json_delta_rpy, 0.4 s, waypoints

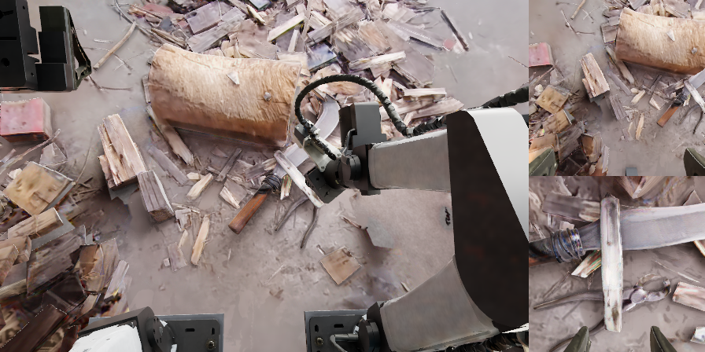R 296 -120 109, 29 22 -93, 60 -80 0, 45. L 274 222 478, 49 3 -87, 3 -100 -2, 93. Camera 63 11 725, 36 -3 -93, -3 -100 2

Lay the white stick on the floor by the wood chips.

{"right": {"position": {"x": 4.6, "y": 7.1, "z": 0.2}, "rotation": {"roll": 1.4, "pitch": -1.2, "yaw": 0.6}, "grip": 0.48}}
